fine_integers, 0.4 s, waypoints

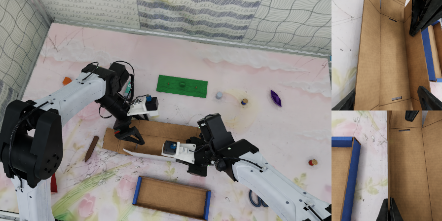R 270 -21 41, -6 59 -81, 100 1 -7, 3. L 343 108 45, -33 -66 -67, -89 -1 45, 87. Camera 150 12 767, 35 4 -94, 15 -99 1
26981,-2059,4058,-18454,-18243,-5325,255,34283,10783,4518,17853,-14858,2285,8682

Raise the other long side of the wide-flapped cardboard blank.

27539,-2148,4040,-18544,-18316,-5378,0,31737,10600,6028,18128,-15618,2989,8740
